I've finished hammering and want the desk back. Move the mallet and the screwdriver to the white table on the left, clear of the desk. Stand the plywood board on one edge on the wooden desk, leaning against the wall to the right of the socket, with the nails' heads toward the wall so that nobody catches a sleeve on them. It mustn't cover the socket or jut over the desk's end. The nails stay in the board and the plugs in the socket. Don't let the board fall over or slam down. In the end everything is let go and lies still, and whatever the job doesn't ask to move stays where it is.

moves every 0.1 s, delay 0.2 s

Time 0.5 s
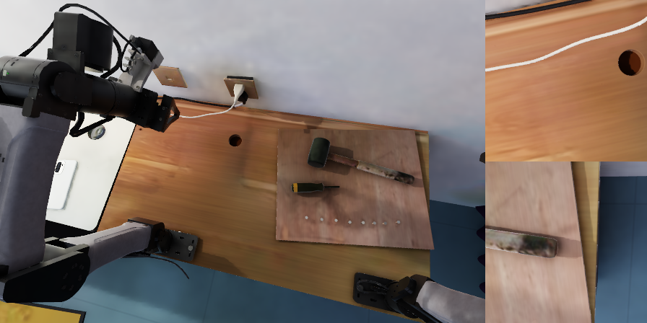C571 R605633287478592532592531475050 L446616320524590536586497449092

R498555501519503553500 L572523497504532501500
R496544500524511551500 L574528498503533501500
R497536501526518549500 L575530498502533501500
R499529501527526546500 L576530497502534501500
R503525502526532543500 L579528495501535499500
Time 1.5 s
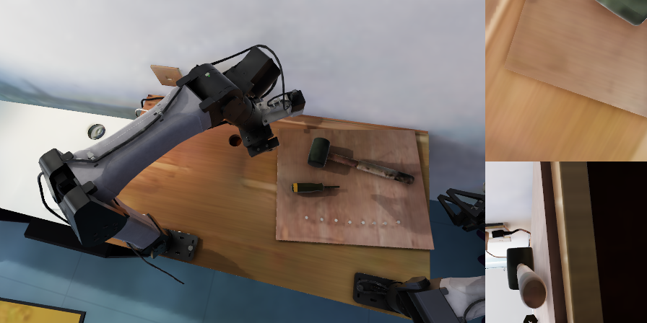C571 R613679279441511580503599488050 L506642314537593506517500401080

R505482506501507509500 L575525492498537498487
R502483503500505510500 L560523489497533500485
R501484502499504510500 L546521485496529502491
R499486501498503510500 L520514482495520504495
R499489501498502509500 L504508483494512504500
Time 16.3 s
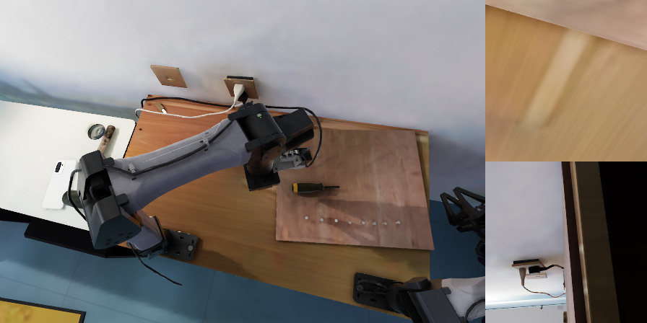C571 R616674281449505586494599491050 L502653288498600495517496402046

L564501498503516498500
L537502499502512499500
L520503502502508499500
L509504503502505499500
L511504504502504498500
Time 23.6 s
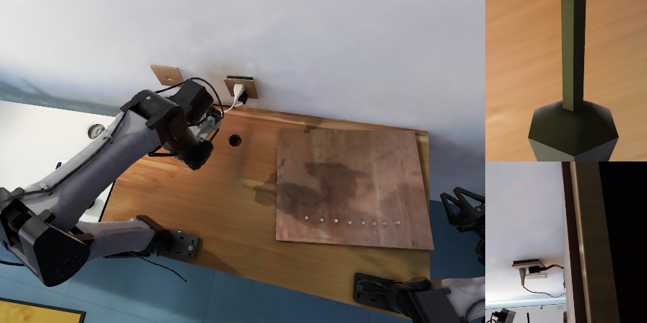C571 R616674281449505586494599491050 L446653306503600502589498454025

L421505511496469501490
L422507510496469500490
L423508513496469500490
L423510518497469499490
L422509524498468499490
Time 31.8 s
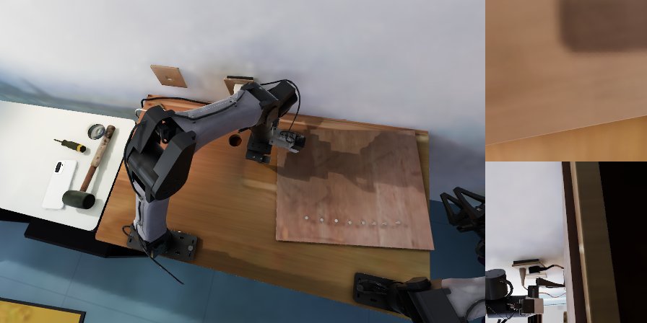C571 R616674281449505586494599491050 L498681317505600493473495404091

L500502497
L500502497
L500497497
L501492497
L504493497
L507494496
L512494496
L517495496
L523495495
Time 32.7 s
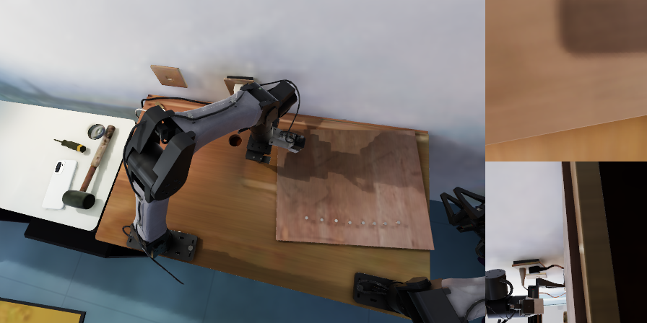C571 R616674281449505586494599491050 L498681317505600493473495404091

L526495492
L529495489
L530495488498498502500
L536495487
L539495485
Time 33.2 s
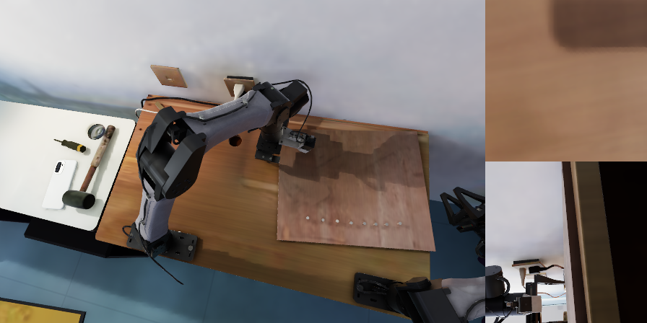C571 R616674281449505586494599491050 L507680317506600494472495404091

L539495483
L537496483
L532497483498498501500
L529497484498498501500
L524497484498498501500
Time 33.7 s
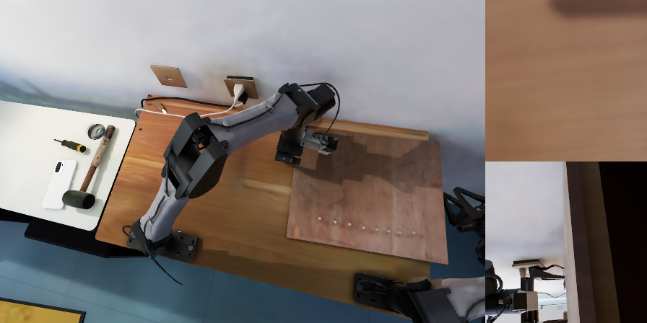C571 R616674281449505586494599491050 L521680315506600495471496404091

L522497485
L515497486
L510497488
L495485490
L483473492
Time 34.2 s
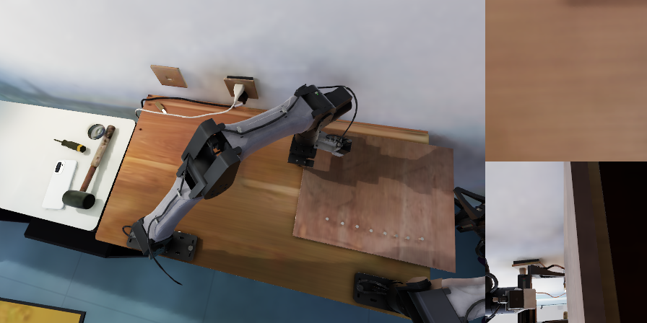C571 R616674281449505586494599491050 L527680313505600494472496404091

L471456488
L464437486
L464422486
L464417486501500497500
L466426484
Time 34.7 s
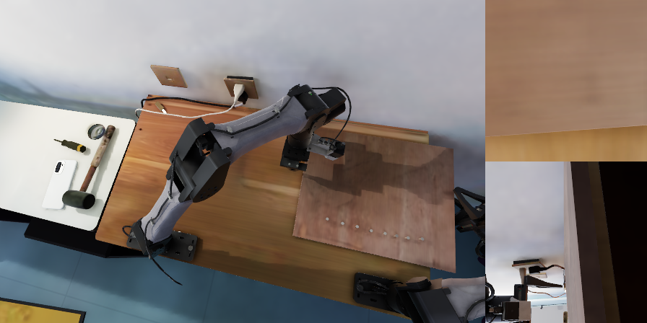C571 R616674281449505586494599491050 L519671309504600492472493404091

L466439482
L473460485
L481473489
L487479493
L490481495
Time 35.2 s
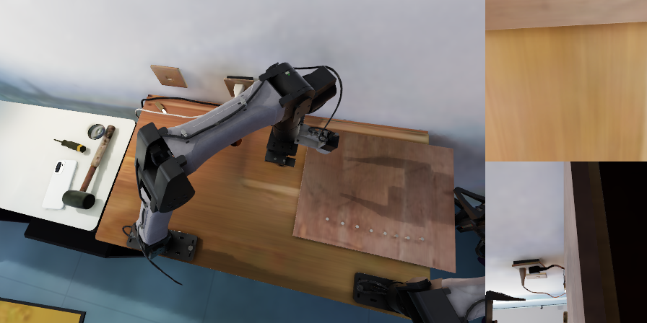C571 R616674281449505586494599491050 L511654306505600492472493404091

L491481495
L492480496
L493482497
L495486498
L498493500
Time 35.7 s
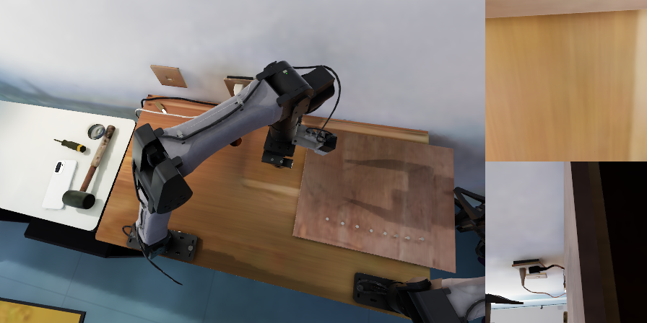C571 R616674281449505586494599491050 L509651305505600491472493404091

L501498501
L502500501
L502500502
L502500502
L502500502
L502501501
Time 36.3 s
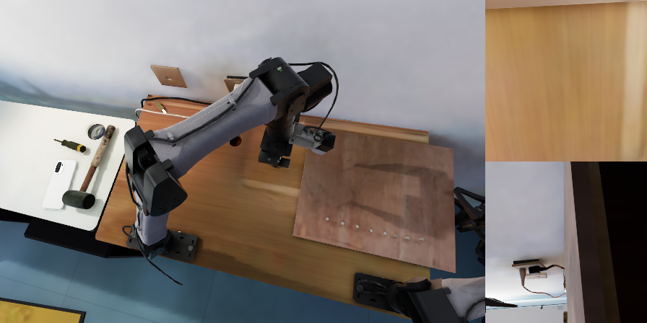C571 R616674281449505586494599491050 L508649304505600491472493404091

L501502501
L501502501
L501502501
L501502501
L501502501
L500502501
R497501503500500500494 L491498502500495494500
R495501506500500500494 L480493503500490487500
R495501506500500500487 L472487503500486480500
R496502505501500499490 L476476506502484474500
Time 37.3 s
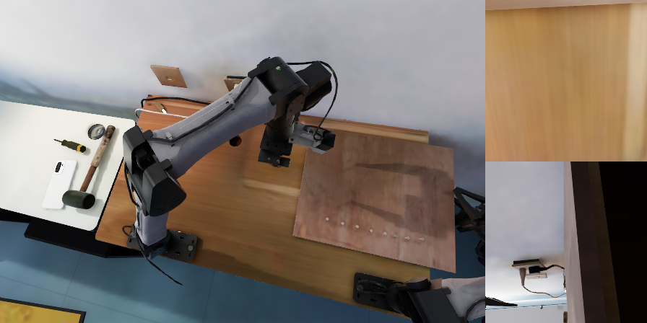C571 R616674281449505586493599491045 L505651304506599490475492404091

R498502503501501498460 L485474507503484470500
R499502503501501498464 L488479506502484470500
R499502503501501498486 L491483507501486470500
R499500503500500500492 L494482508501489470500
R499500502500500501492 L501479510503492468496
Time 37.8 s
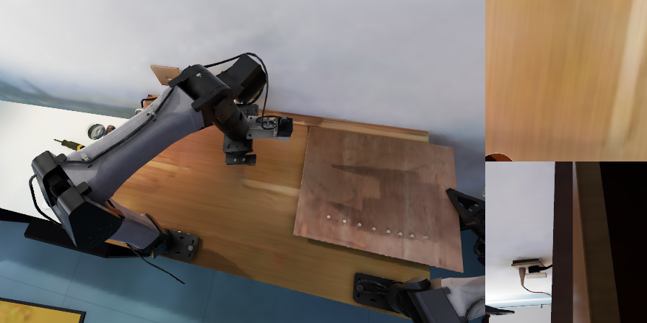C571 R615675281449504586494599492009 L489643306534594496496498400091

R499500502500500501492 L505477510504495467500
R500496502496501501492 L510477511504499466493
R500492502493501502492 L513475512505501465495
R501485503488500503492 L517474513506504465493
R503482505483500504492 L518472511508506465495
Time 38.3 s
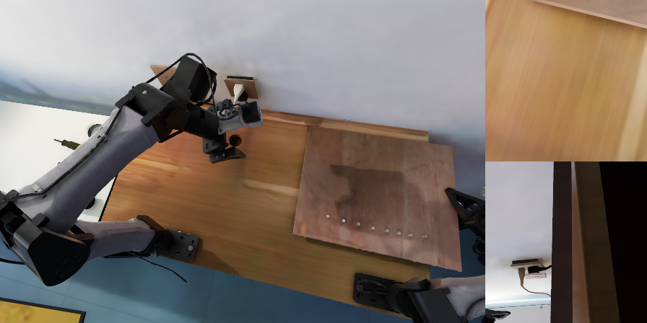C571 R614674282449506586494599490009 L484637310563577503506499400084

R499481504479500506492 L520469511510507465492
R494482503475501508492 L519468511510508465494
R487484502472502510492 L519466511511508465492
R482486502470502511492 L518465511511509465495
R479486503470503511492 L516466509511509466493
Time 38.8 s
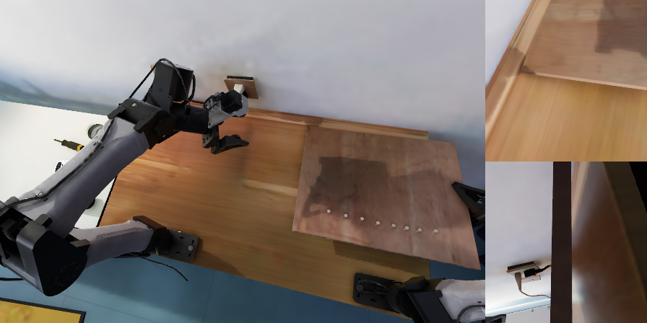C571 R611663284448523582494595470009 L486632315586550505504503400072

R479486504471504510492 L514466508511508468495
R478486505472505509492 L512469507510508471494
R477486507472505508492 L511473507509508474500
R478486510473505507492 L509476506508507477495
R480487513474505506492 L507478504508506479500
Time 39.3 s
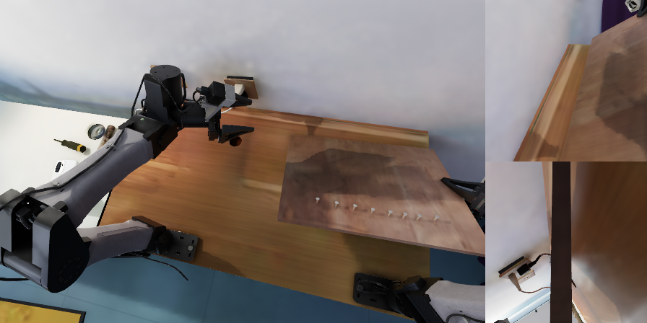C571 R599656286444545570486578439009 L490624319598518504502510401063

R484487517474506505492 L504481500507505485500
R489485521475506504492 L501484497506504490500
R496484525476505502492 L499488495505503494500
R500485526477505502492 L499495495503502496500
R505490527478505502492 L499499496502502497500
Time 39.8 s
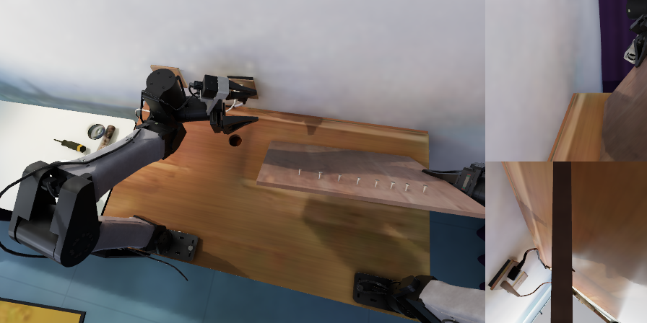C571 R588651292439560552480552417009 L491619321600502500500515401060

R509498527478505503492 L499501497
R511502525480504503492 L499502498
R512503524483503501492 L499502499
R512503521487502500492
R512504519489502499492
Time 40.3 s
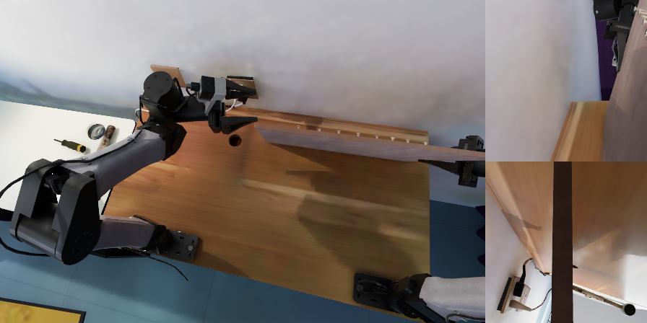C571 R588649300436569534476524406009 L491618320600500498498516401060

R511506515494502498492
R511506511497501498492 L500502501
R510507509499501497492
R511507509500501497492
R511507509501501497492
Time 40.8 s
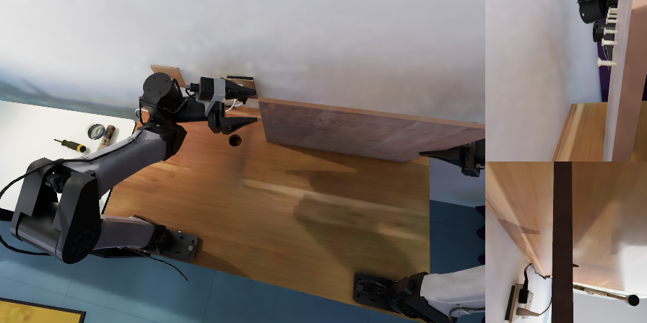C571 R588649303435571527475514404009 L491618320600499498498517402060

R510507509501500497492
R510507508502500497492
R510507508502500496492
R509507507503500496492
R508507507503500496492
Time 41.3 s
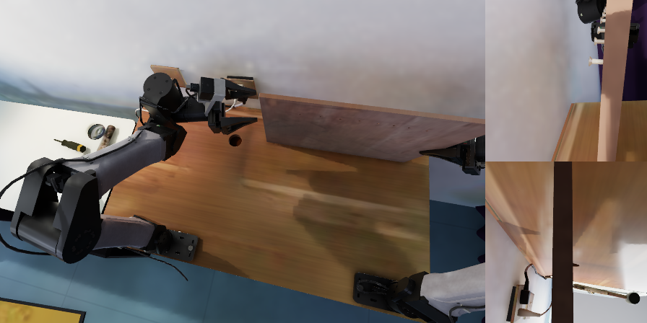C571 R588649303434571526475512404009 L491618320600499498498517401060

R507507506503500496492
R507507506503500496492
R507507506503500496492
R506506505503500497492
R506506505503500497492
R506506505503500497492
R506506505503500497492
R506506505503500497492
R506506505503500497492
R506506505503500497492
R506506505503500497492
R506506505503500497492
R506506505503500497492
R506504505503500497492 L512497493499506500489
R506503505503500497492 L523494487499512500489
R506503505503500497492 L532490483499517500485
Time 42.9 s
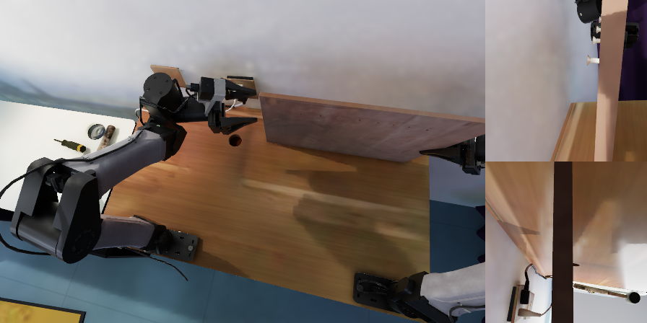C571 R588649303434571526475512404009 L491619320600500498498516401055

R506503505503500497492 L537483479500520499490
R506503505503500497492 L525483484501515499460
R506503505503500497492 L513488489500509499460
R506503505503500497492 L504492494500505500478
R505503505503500497492 L504492497500503500492
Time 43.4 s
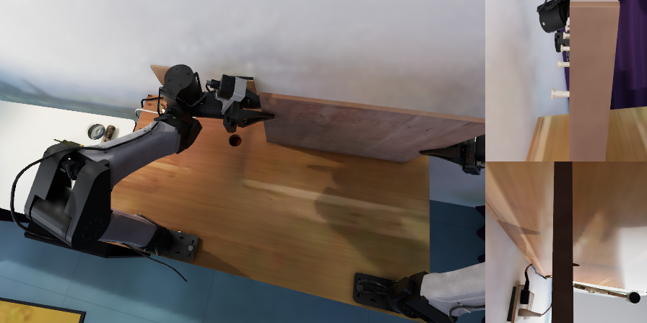C571 R588649304434571526475511404009 L501618315598500481481515403009

R505503505503500497492 L504492498500502500491
R505503505503500497492 L504492498500502499491
R506503505503500497540 L504492498
R506503505503500497540 L503492498
R505500504502499498539 L503493499
